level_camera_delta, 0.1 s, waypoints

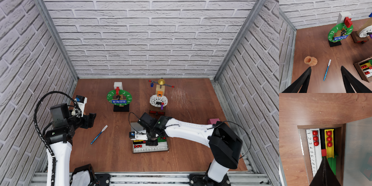R 38 823 309, -26 96 9, -4 -11 99, 0. L -268 657 381, 17 63 76, 98 -2 -21, 72. Camera 896, 0 79 62, 100 0 0

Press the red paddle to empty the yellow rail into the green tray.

R500516498499499500501 L500501500500499501501
